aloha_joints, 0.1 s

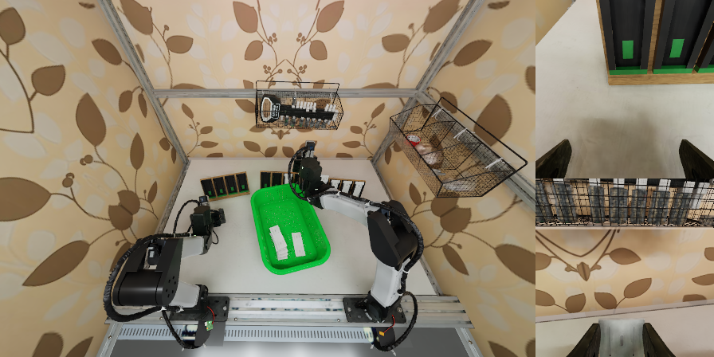R joints 32 113 79 29 37 4, 538 -94 249, 99 -10 -8, -10 -99 -2, 38. L joints 1 87 22 31 -10 -7, 361 340 43, 80 19 -56, 22 -97 -2, 94. Camera -47 61 792, 63 1 -77, 1 -100 -1
[0.012, 1.526, 0.379, 0.546, -0.178, -0.117, 1.00, 0.552, 1.973, 1.380, 0.509, 0.653, 0.070, 0.40]

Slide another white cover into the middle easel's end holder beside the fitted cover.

[0.012, 1.526, 0.379, 0.546, -0.178, -0.117, 1.00, 0.548, 2.017, 1.337, 0.601, 0.623, 0.055, 0.35]
